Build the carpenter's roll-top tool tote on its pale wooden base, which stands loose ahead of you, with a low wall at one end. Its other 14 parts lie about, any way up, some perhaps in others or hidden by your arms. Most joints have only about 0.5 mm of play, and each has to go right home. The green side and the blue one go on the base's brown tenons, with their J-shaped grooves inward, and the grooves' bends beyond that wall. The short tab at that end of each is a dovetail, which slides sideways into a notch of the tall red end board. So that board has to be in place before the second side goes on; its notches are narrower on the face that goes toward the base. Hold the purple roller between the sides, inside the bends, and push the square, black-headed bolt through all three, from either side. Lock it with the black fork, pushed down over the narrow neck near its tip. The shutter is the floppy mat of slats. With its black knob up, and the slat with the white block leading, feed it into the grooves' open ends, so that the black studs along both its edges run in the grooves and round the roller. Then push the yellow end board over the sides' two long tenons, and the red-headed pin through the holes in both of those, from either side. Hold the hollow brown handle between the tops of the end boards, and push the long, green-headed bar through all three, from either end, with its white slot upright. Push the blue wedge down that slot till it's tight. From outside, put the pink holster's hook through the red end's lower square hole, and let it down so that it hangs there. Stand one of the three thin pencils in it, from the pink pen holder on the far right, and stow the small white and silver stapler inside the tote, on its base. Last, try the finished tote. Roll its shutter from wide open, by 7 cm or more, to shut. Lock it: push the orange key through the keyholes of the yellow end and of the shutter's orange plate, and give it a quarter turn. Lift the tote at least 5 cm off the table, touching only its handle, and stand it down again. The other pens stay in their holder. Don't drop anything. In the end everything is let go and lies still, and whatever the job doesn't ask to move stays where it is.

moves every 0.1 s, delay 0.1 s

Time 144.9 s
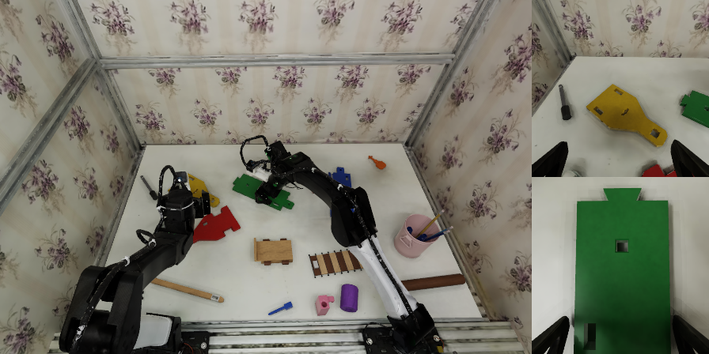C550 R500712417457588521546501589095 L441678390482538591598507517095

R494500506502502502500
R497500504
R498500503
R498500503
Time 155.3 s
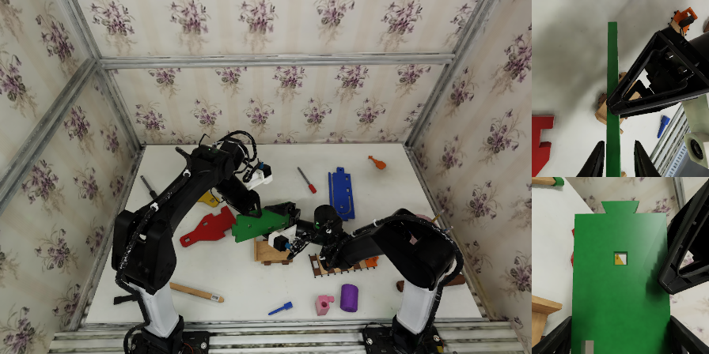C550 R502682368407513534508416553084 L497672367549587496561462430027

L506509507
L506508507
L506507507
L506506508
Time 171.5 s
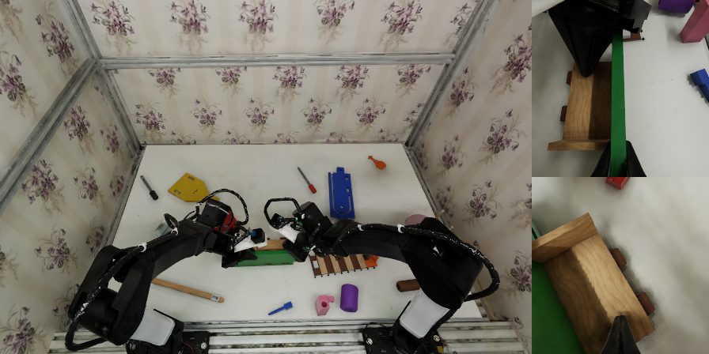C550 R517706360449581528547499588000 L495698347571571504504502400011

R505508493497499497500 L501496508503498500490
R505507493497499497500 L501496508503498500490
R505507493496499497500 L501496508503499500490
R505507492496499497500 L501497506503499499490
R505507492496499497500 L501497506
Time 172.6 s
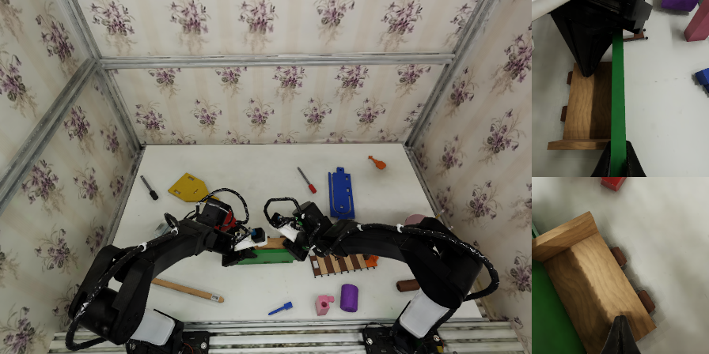C550 R518706361449581530548498588000 L495697348570571506504505400011

R504508488495498498500 L501497502
R504508488494498497500 L501497502
R504508487494498497500 L501497501
R504508487494498497500 L501498501
R504508487494498497500 L501498501
R504508487494497497500 L501498501
R504508487494497497500 L501498501
R504508487494498497500 L501498501
R504508487494498497500 L501498501
R504508487494498497500 L501498501
R504508487494497497500 L501498501
R504508487494497497500 L500497496
R504508487494497497500 L500497491498500499490
R504508486494497497500 L500498487
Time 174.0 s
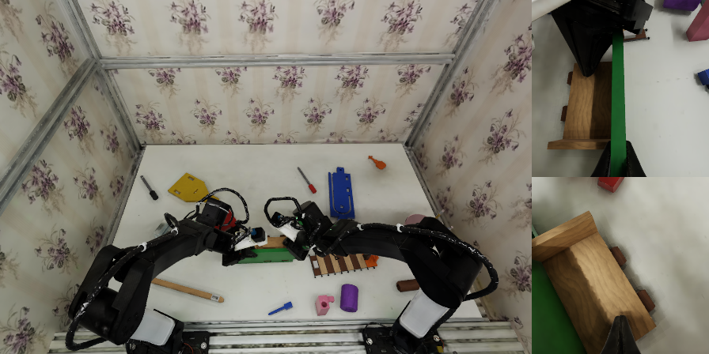C550 R518706362450581531549497587000 L495697348570571507505505400011

R503508486494497497500 L500498483
R503508486494497497500 L501499480497501499490
R504509485494497497500 L501500481497502499490
R505509485493497497500 L502501480497504499490
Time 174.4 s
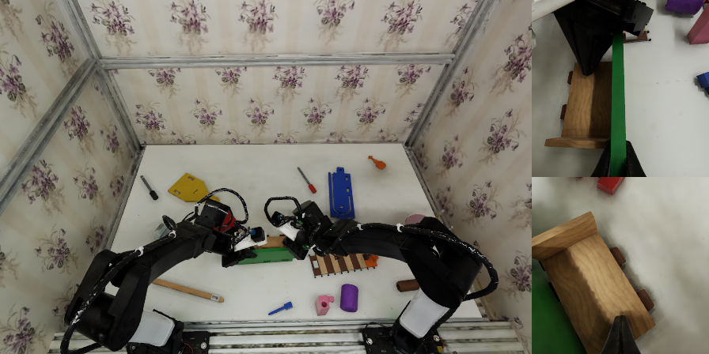C550 R517706362449580531549497587000 L495697348570571509508504400011

R504509485493497497500 L502502477497505499490
R504509485494497497500 L502502475497505499490
R505509485494497497500 L502502473496506499490
R505509485494497497500 L502502474496506499490
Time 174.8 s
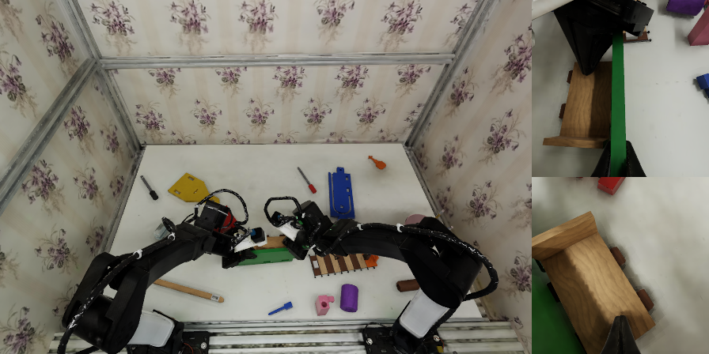C550 R517706362449580531549497587000 L495697347570571510510504401011

R505509485493498497500 L503502475496507499490
R505509485494498497500 L503502475496507499490
R505509486494498497500 L503502475496508499490
R505509486494497497500 L503502476496508499490
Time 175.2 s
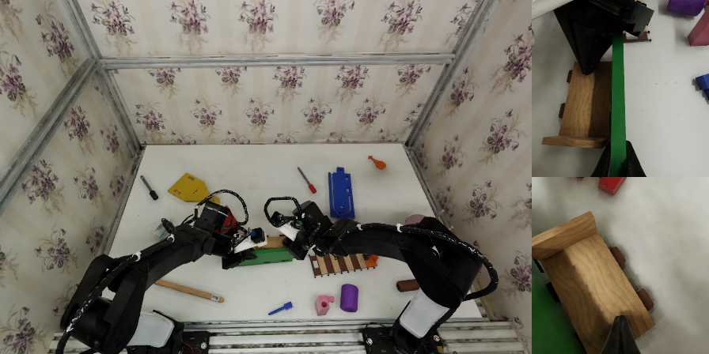C550 R517706362449580531548497587000 L495697347570571510511504401011

R505509485494497497500 L503502476496508499490
R505509486494498497500 L502503476496508499490
R506509486494498497500 L502503478496507499490
R507510487494498496500 L502503480495507499490
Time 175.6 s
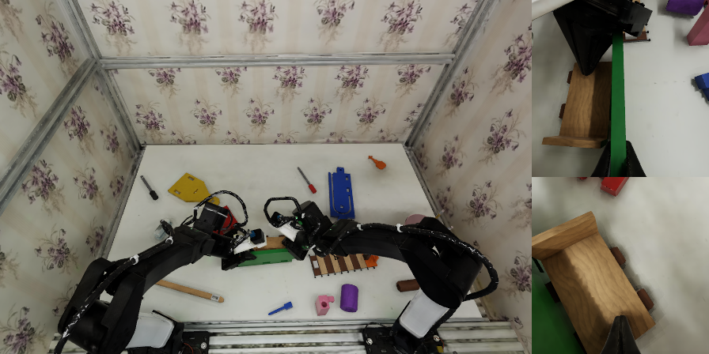C550 R517706362448580530548498588000 L494696346570571511511505401011

R507510487494498496500 L502504482495506499490
R507510487494498496500 L502505483494505499490
R507510487494498496500 L502505484493504499490
R507510488494499496500 L501504487494503499490
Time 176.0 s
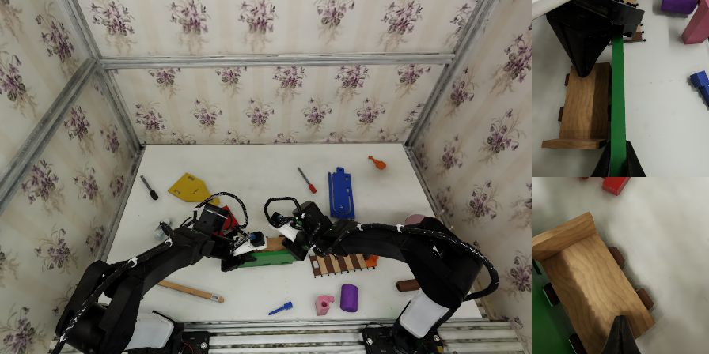C550 R517706360449581528547499588000 L495696344570571509508505400011

R505507492496499497500 L501503491496502499490
R505507492496499497500 L501503491496502499490
R505507492496499497500 L501503491496502499490
R505507492496499497500 L501502492496502500490
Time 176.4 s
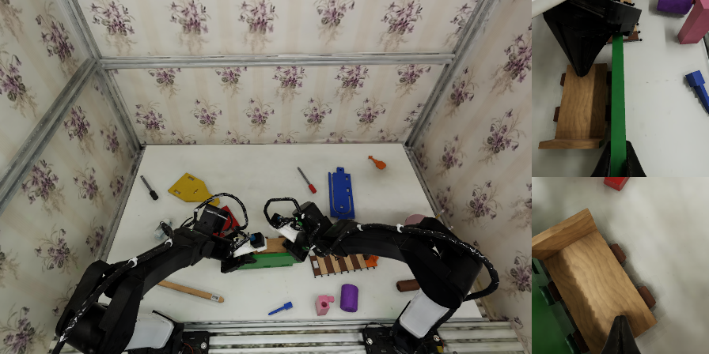C550 R517706360449581528547499588000 L495696343570571508507504400011

R505507492496499497500 L501502494497502500490
R505507492496499497500 L501501496
R505507492496499497500 L501500498
R505507493497499497500
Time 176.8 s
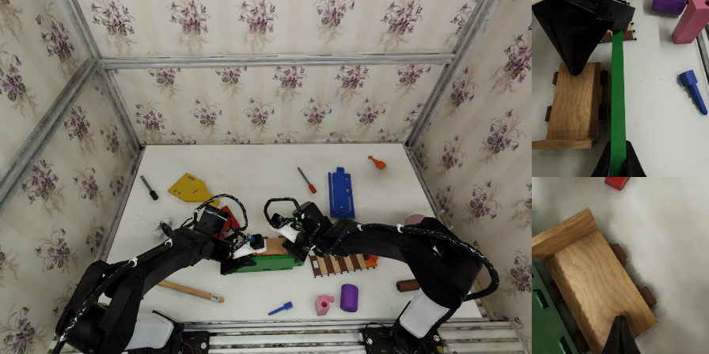C550 R517706360449581528547499588000 L494697342570571506506501400011

R505507493497499497500
R505507493497499497500 L501500502
R505507493497499497500 L501499506
R505507493497499497500 L501499506
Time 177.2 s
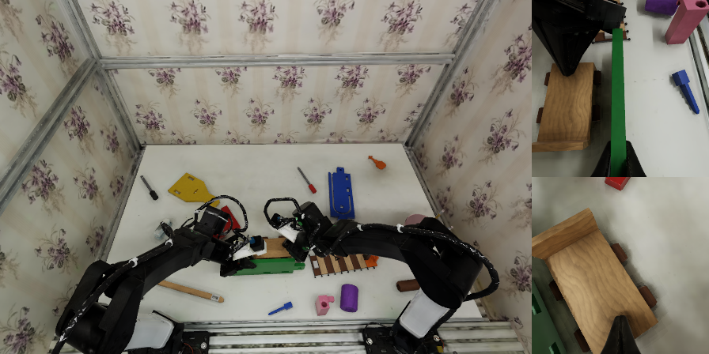C550 R517706360449581528547499588000 L495697340571571503504499400011

R505507493497499497500 L501499506
R505507493497499497500 L501500506
R505507493497499497500 L501500508
R505507493497499497500 L500500509502498499490
R505507493497500497500 L499500511502498500490
R505507493497500497500 L498499514503497500490
R505507493496500497500 L496499516503496500490
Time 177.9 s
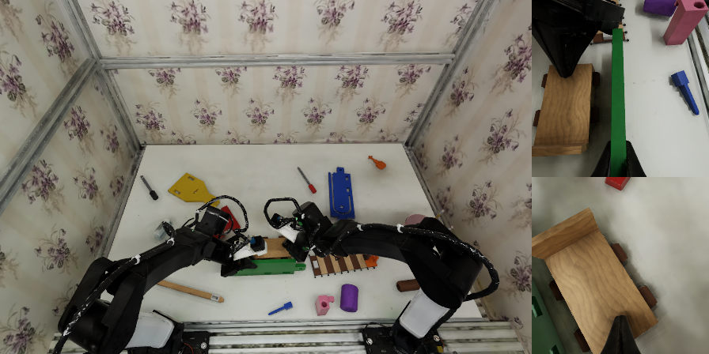C550 R517706360449581528547499588000 L495698340572570501503498400011

R505507493497499497500 L495500517503495500490
R505507493497499497500 L496499517503496501490
R505507493497499497500 L496499516503496501490
R505507493497500497500 L496499516503495501490
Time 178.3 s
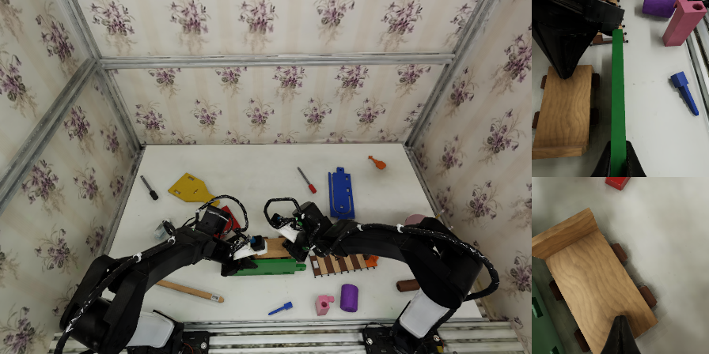C550 R517706360449581528547499588000 L496698340572569500503497400011

R505507493497500497500 L495499515504495501490
R505507493496500497500 L495499515504495502490
R505507493497499497500 L495499515504495502490
R505507493497499497500 L495499515504495501490
R505507493497499497500 L496499515504495502490
R505507493497500497500 L496499514504495502490
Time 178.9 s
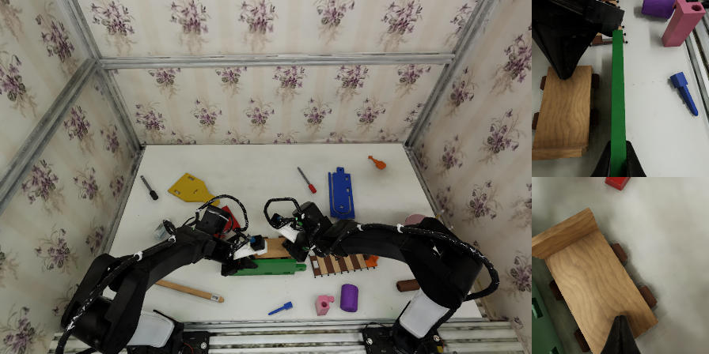C550 R517706360449581528547499588000 L496698340573569499502497400011

R505507493497500497500 L496499514504495502490
R505507493497500497500 L496499514504496502490
R505507493497499497500 L496499513504496502490
R505507493497499497500 L497499512503495502490
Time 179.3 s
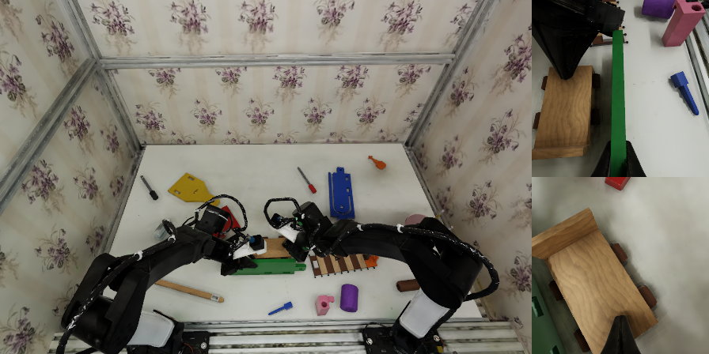C550 R517706360449581528547499588000 L495698340573569500502497400011

R505507493497499497500 L497500512503495502490
R505507493497499497500 L498500511503495502490
R505507493497499497500 L498500511503496502490
R505507492496499497500 L498500510502496502490
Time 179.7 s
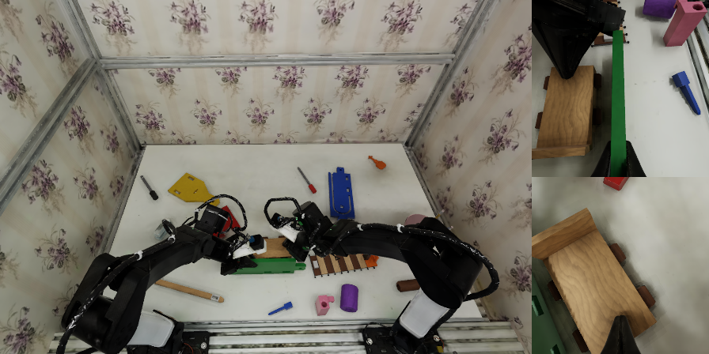C550 R517706360449581528547499588000 L495698341573569500502498400011

R504507491496499497500 L498500509502496502490
R504507491496499497500 L498500509502496502490
R504507491496499497500 L498500509502496502490
R504507491496499497500 L498500509502496502490
R504507491496499497500 L498500509502496502490
R504507491496499497500 L498500509502496502490
R504507491496499497500 L498500509502496502490
R504507491496499497500 L498500509502496502490
R504507491496499497500 L498500509502496502490
R504507491496499497500 L498500509502496502490
R504507491496499497500 L497497510502495502490
R504507491496499497500 L496495511502494501490
R504507491496499497500 L497493511502494501490
R504507491496499497500 L497491510502494500490
R504507490496498497500 L499493503501497500490
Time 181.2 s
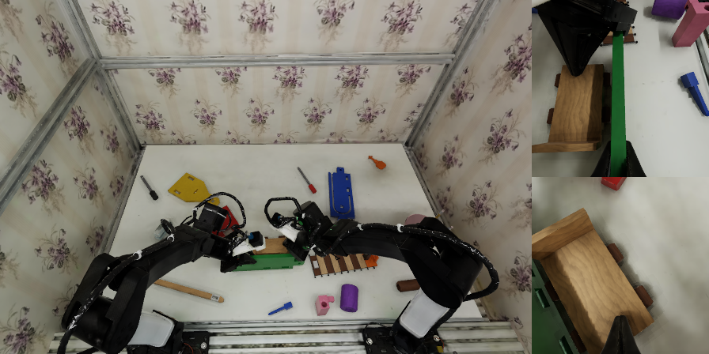C550 R518706361449581529548498588000 L495696346573568507508502400011

R504507489495498497500 L499499492
R503507489495498497500 L500499492
R504507489495498497500 L500499492
R503507489495498497500 L499501492
R503507489495498497500 L499502492
R504507489495498497500 L499504492
R504507489495498497500 L499505492
R503507489495498497500 L499506492
R504507489495498497500 L499507492
R504507489495498497500 L499507492
R504507489495498497500 L499507492
R503507489495498497500 L499507492
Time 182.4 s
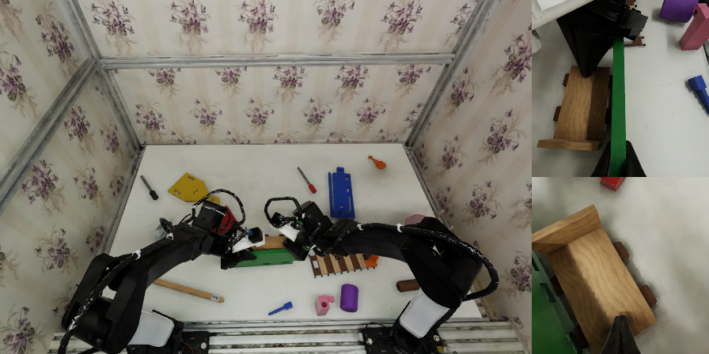C550 R518706361449581529548498588000 L495696346573568507508501400011

R503507489495498497500 L499507492
R504507489495498497500 L499506492
R503507489495498497500 L499505492
R503507489495498497500 L499505492498502502490
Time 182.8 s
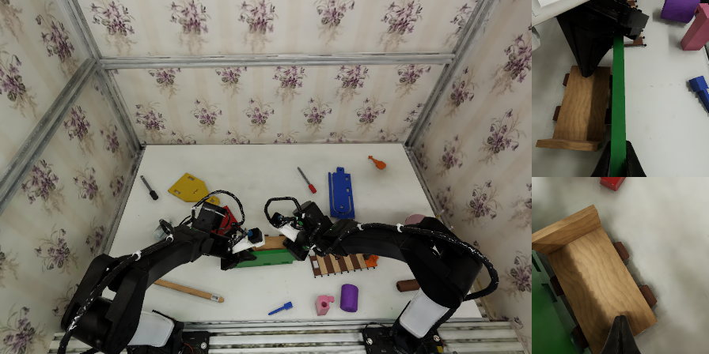C550 R518706361449581529548498588000 L495696346574567508509502400011

R504507489495498497500 L499504493498502502490
R503507489495498497500 L499504493498502502490
R503507489495498497500 L499504493498502502490
R503507489495498497500 L499504493498502502490
R504507489495498497500 L498504494498501502490
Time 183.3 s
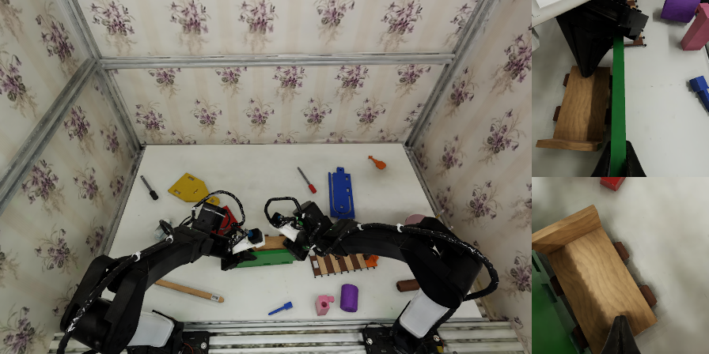C550 R518706361449581529548498588000 L495696346573567509509503400011

R504507489495498497500 L498505494498501502490
R504507489495498497500 L498504495
R504507489495498497500 L498505495498501502490
R504507489495498497500 L498504495497500502490
R503507489495498497500 L498504495497500502490
R503507489495498497500 L498504495497500501490
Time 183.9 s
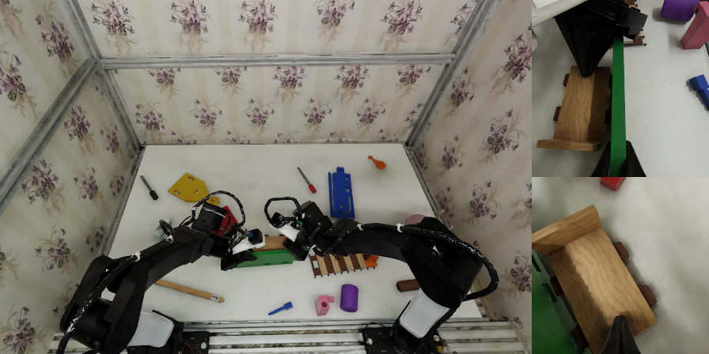C550 R518706361449581529548498588000 L494696346573568509509503400011

R504507489495498497500 L498503496
R503507489495498497500 L499502496
R503507489495498497500 L500502496
R504507489495498497500 L500501496
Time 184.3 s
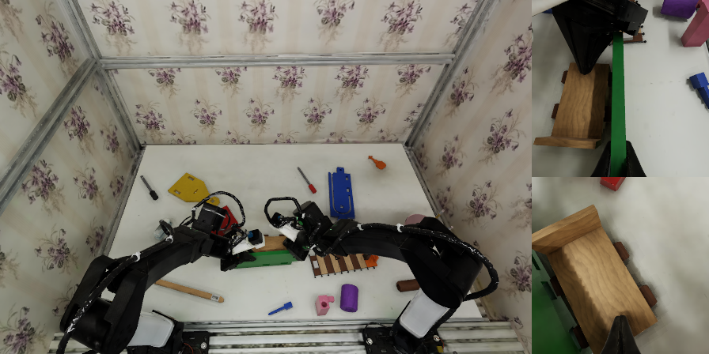C550 R518706361449581529548498588000 L494697345572569508509502400011

R504507489495498497500 L500501497
R503507489495498497500 L500501497
R503507489495498497500 L501501497
R504507489495498497500 L501501497
R504507489495498497500 L501501498
R503507489495498497500 L501501498
R504507489495498497500
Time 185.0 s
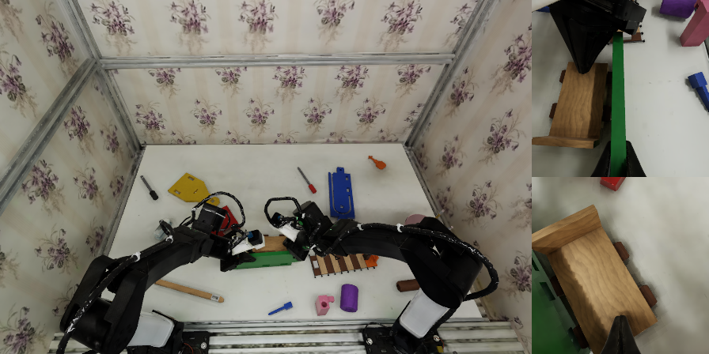C550 R518706361449581529548498588000 L494697345572569508509502400011

R504507489495498497500
R503507489495498497500
R504507489495498497500
R504507489495498497500
R503507489495498497500 L500499501500502500490
R503507489495498497500 L500498501500504500490
R503507489495498497500 L500496502500504499490
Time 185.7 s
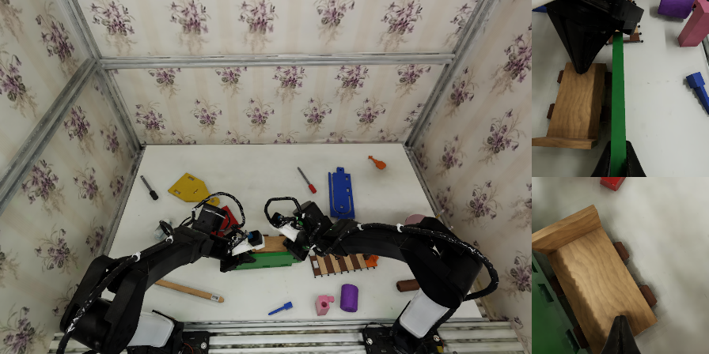C550 R518706361449581529548498588000 L494697344573568506507501400011

R504507489495498497500 L500494505500504499490
R504507489495498497500 L499493508500503499490
R503507489495498497500 L499492510501504499490
R503507489495498497500 L500492508501503499490
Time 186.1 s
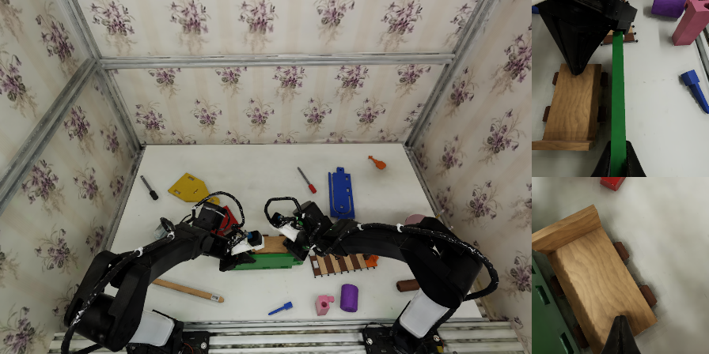C550 R518706361449581529548498588000 L494697344573568502504500400011

R503507489495498497500 L500493506
R503507489495498497500 L500494504
R503507489495498497500 L500494505
R503507489495498497500 L501496505
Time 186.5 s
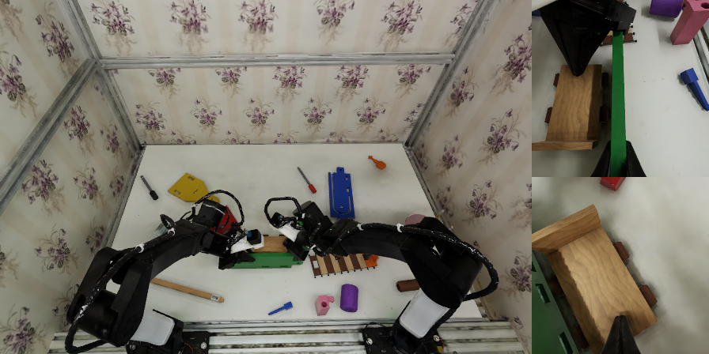C550 R518706361449581529548498588000 L494697345573568501502500400011

R503507489495498497500 L501497506
R503507489495498497500 L501498505
R503507489495498497500 L501500505
R503507489495498497500 L501500505
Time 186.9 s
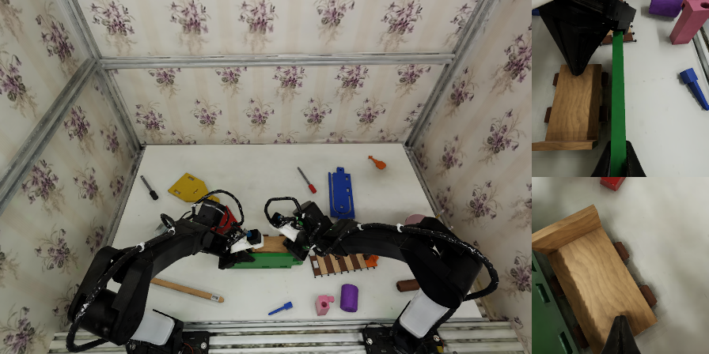C550 R518706361449581529548498588000 L494697345573568501501499400011

R503507489495498497500 L501501505
R503507489495498497500 L501500505
R504507489495498497500 L501499505
R504507489495498497500 L501499504
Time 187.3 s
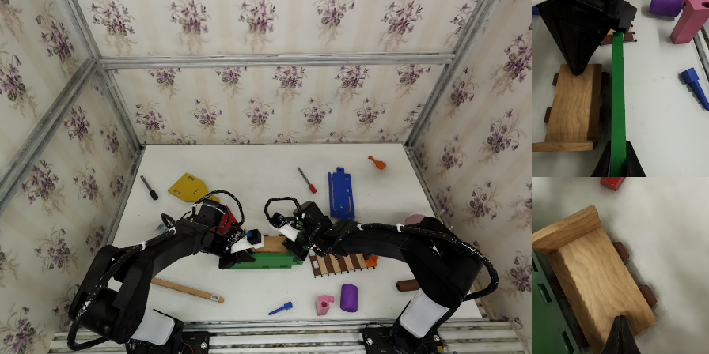C550 R518706361449581529548498588000 L494697345573568501501499400011

R503507489495498497500 L501499504
R503507489495498497500 L501499504
R504507489495498497500 L500500504
R503507489495498497500 L500500503
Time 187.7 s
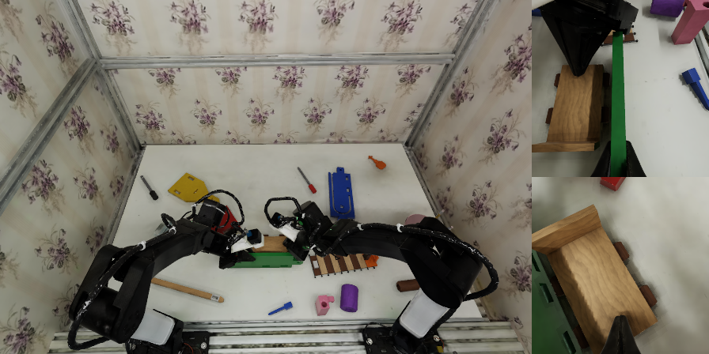C550 R518706361449581529548498588000 L494697345573568501501500400011

R503507489495498497500
R504507489495498497500
R504507489495498497500
R504507489495498497500
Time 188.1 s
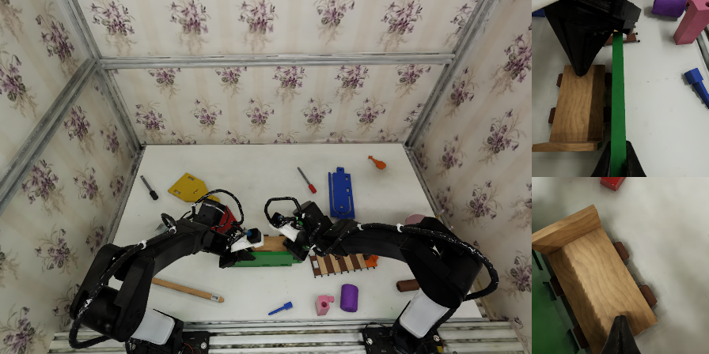C550 R518706361449581529548498588000 L494697346574568502502501400011

R503507489495498497500
R503507489495498497500
R504507489495498497500 L500499507501499500490
R504507489495498497500 L499498513502499500490
R503507489495498497500 L500498513
R503507489495498497500 L500496516504499500490
R504507489495498497500 L501495514505499500490
R504507489495498497500 L500495517506499501490
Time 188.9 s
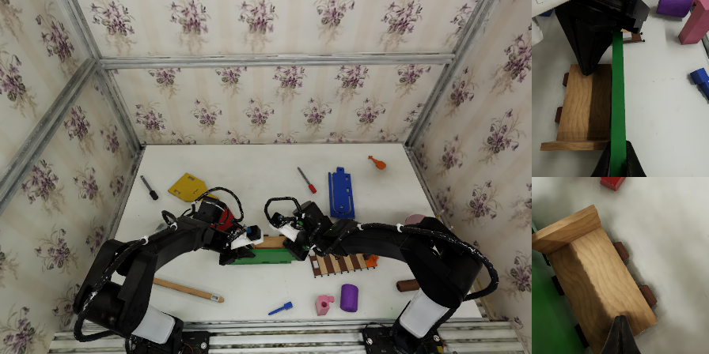C550 R518706361449581529548498588000 L494698348574567502502500400011

R504507489495498497500 L500494517506499500490
R503507489495498497500 L500494517506499500490
R504507489495498497500 L499494516505498500490
R503507489495498497500 L499495516505498500490
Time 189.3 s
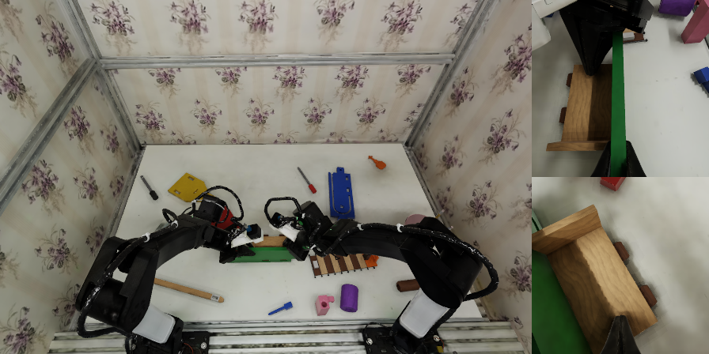C550 R518706361449581529548498588000 L494698350574568502502502400011

R503507489495498498500 L499495515505498500490
R504507489495498497500 L499495515505498500490
R503507489495498497500 L499496515505498500490
R504507489495498497500 L500496514505498500490
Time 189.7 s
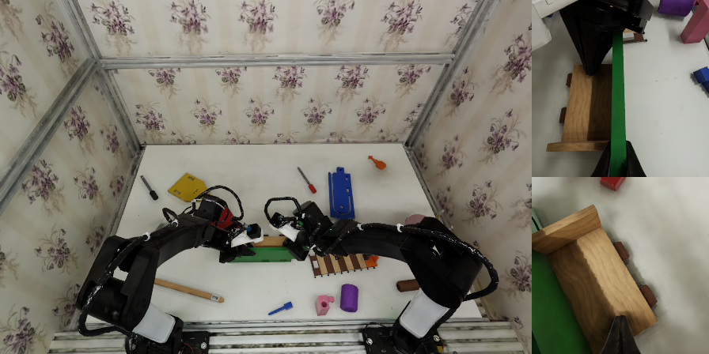C550 R518706361449581529548498588000 L494698350574567502501501400011

R503507489495498497500 L501496514505498500490
R503507489495498497500 L502496514505498500490
R504507489495498497500 L502495514505498500490
R504507489495498497500 L501495514506498500490
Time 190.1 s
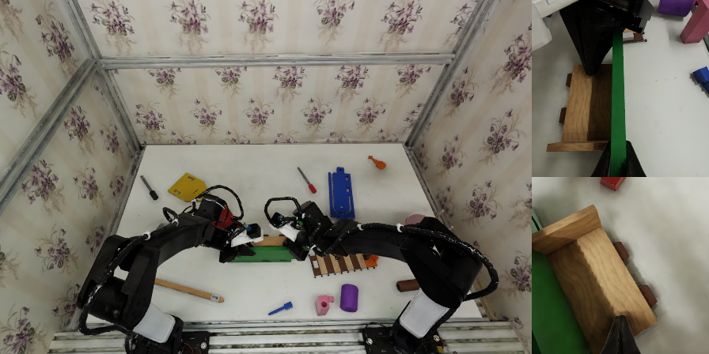C550 R518706361449581529548498588000 L494698350574567501501501400011

R504507489495498497500 L500495514506498500490
R503507489495498497500 L500495514506498500490
R504507489495498497500 L500495514506498500490
R504507489495498497500 L501495514505498500490
R503507489495498497500 L500495514505497500490
R503507489495498497500 L500495514505497500490
R504507489495498497500 L501495513506497500490
R504507489495498497500 L501495513505498500490
R503507489495498497500 L500495513505498500490
R503507489495498497500 L501495513505498500490
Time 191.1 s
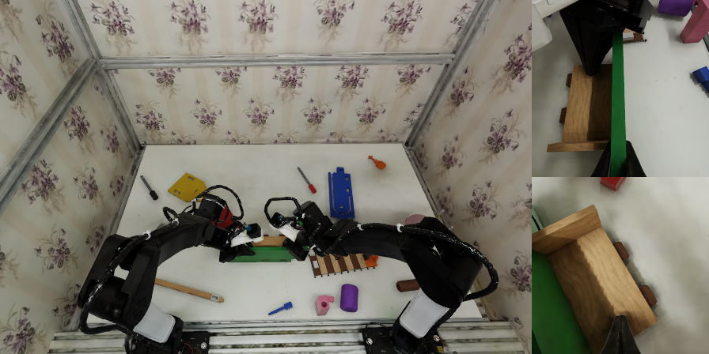C550 R518706361449581529548498588000 L494698350574567501501501400011

R503507489495498497500 L501495512505497500490
R503507488495498498500 L501495512505497500490
R503507488495498497500 L501496512505497500490
R503507488495498497500 L500496512504497500490
R503507488495498497500 L500496512504497500490
R503507488495498497500 L501495512505497500490
R503507489495498498500 L501496511505497500490
R503507488495498497500 L501495511504497500490
R503507488495498497500 L501495512504497500490
R503507488495498498500 L500495511504497500490
R503507488495498497500 L500494518507496500490
R503507488495498497500 L499493524510496499490
R503507488495498497500 L499493524510495499490
R503507488495498498500 L499493522509496499490
R503507488495498498500 L499492520509497499490
R503507488495498498500 L497493518508497498490
R503507488495498498500 L496494517508498498490
R503507488495498498500 L495495517508498498490
R503507488495498497500 L495496516507498498490
R504508487495498497500 L496497516507498498490
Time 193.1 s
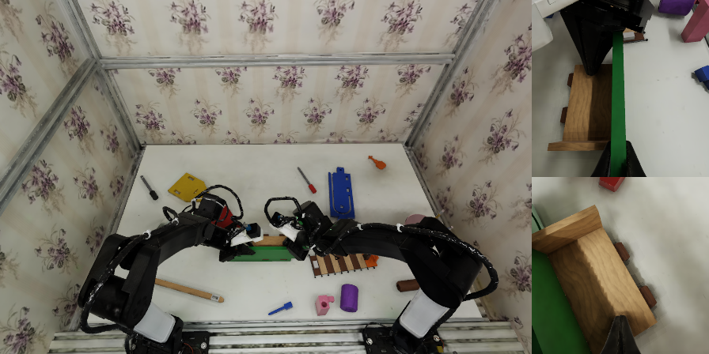C550 R518706361449581530548498588000 L494698350574567502500502400011

R504508487495498497500 L496498515507498498490
R504508487495498497500 L498498515507498498490
R504508487495498497500 L500498515507498498490
R504508487495498497500 L500497515508498498490
R504508487495498497500 L501496515508498498490
R504508487495498497500 L499496516508498498490
R504508487495498497500 L497496516508498498490
R504508487495498497500 L497496516508498498490
R504508487495498497500 L497496516508498498490
R504508487495498497500 L497496516508498498490
R504508487495498497500 L497496516508498498490
R504508487495498497500 L497496516508498498490
R504508487495498497500 L497496516508498498490
R504508487495498497500 L497496516508498498490
R504508487495498497500 L497496516508498498490
R504508487495498497500 L497496516508498498490
R504508487495498497500 L497496516508498498490
R504508487495498497500 L497496516508498498490
R504508487495498497500 L497496516508498498490
R504508487495498497500 L497496516508498498490
R504508487495498497500 L498495521510497498490
R504508487495498497500 L499493526512497499490
R504508487495498497500 L499492525512497498490
R504508487495498497500 L498491524511498498490
R504508487495498497500 L497491522510498498490
R504508487495498497500 L495492521510498498490
R503508486494497498500 L494494519509499498490
R504508486494497498500 L493496517508499498490
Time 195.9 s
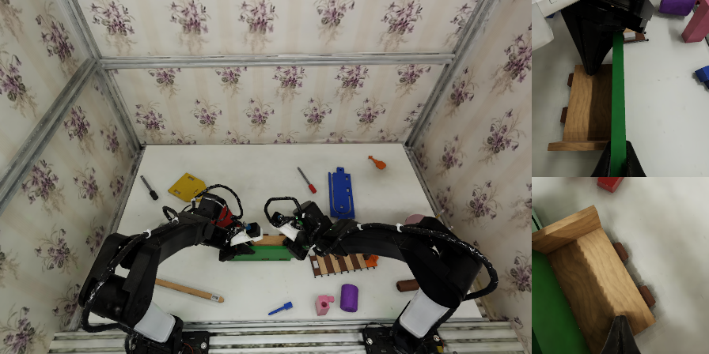C550 R518706362449581531549497587000 L493698351574567502501502400011

R504508485494497497500 L494497516508499498490
R504509485493497497500 L495499515508499498490
R505509484493497497500 L498499515508499498490
R505509484493497497500 L500500514508499498490
R505509484493497497500 L500498515508499498490
R505509484493497497500 L501497515508499498490
R505509484493497497500 L500495516508499498490
R505509484493497497500 L499494516508499498490
R505509484493497497500 L498495516508499498490
R505509484493497497500 L497497516508499498490
R505509484493497497500 L497497516508499498490
R505509484493497497500 L497497516508499498490
R505509484493497497500 L497497516508499498490
R505509484493497497500 L497497516508499498490
R505509484493497497500 L497497516508499498490
R505509484493497497500 L497497516508499498490
R505509484493497497500 L497497516508499498490
R505509484493497497500 L497497516508499498490
R505509484493497497500 L497497516508499498490
R505509484493497497500 L497497516508499498490
R505509484493497497500 L497497516508499498490
R505509484493497497500 L497497516508499498490
R505509484493497497500 L497497516508499498490
R505509484493497497500 L499495521510498498490
R505509484493497497500 L501494526513498498490
R505509484493497497500 L500492525512498498490
R505509484493497497500 L499491524511498498490
R505509484493497497500 L496491523510498498490
R505509484493497497500 L494491522510499497490
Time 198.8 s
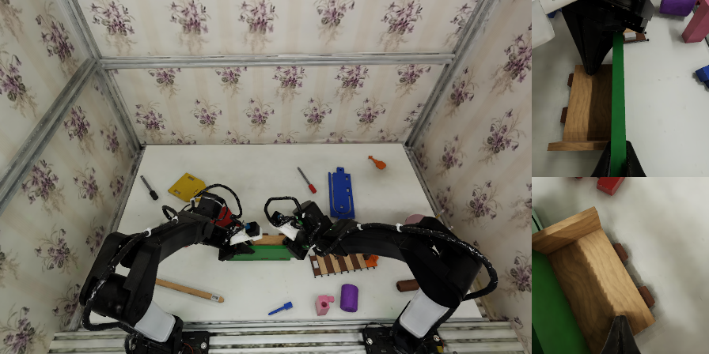C550 R517706362449580531549497587000 L493698351574567501501501400011

R505509484493497497500 L492493520509499497490
R505509484493497497500 L491496518508499497490
R506510483493497496500 L493498517508499498490
R507511482492497496500 L495500516508499498490
